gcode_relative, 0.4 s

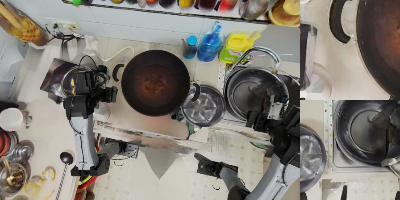R 280 -329 313, 50 -1 -87, 0 -100 1, 92. L 276 328 304, 44 0 -90, 0 -100 0, 80. Camera 131 29 1042, 17 13 -98, 20 -97 -10

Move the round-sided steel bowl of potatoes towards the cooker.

T2 G91 G1 X-4.2 Y39.9 Z-29.0 A8.3 B7.0 C-4.6 S52.2
